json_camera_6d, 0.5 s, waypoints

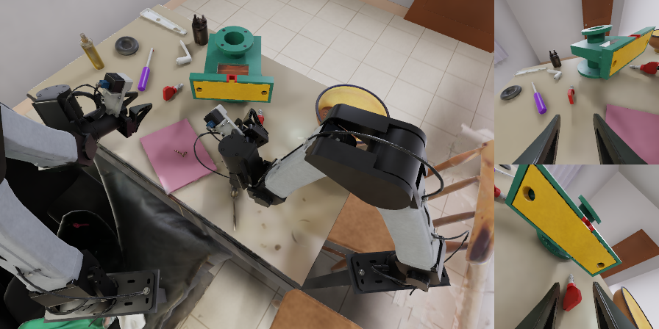R -3 -121 659, 4 -83 56, 71 -37 -60, 47. L -269 -160 649, 53 -57 63, 78 62 -10, 47. Camera 605, 4 -46 -89
{"right": {"position": [-0.003, -0.121, 0.659], "rotation": [-0.705, -0.422, -0.570, 0.708, -0.375, -0.599], "gripper": 0.047}, "left": {"position": [-0.269, -0.160, 0.649], "rotation": [0.333, -0.538, -0.774, 0.777, 0.622, -0.098], "gripper": 0.047}}

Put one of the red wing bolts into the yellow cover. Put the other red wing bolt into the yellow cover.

{"right": {"position": [0.020, -0.101, 0.660], "rotation": [-0.411, -0.581, -0.702, 0.910, -0.207, -0.360], "gripper": 0.048}, "left": {"position": [-0.260, -0.197, 0.719], "rotation": [0.173, -0.637, -0.751, 0.833, 0.501, -0.233], "gripper": 0.048}}
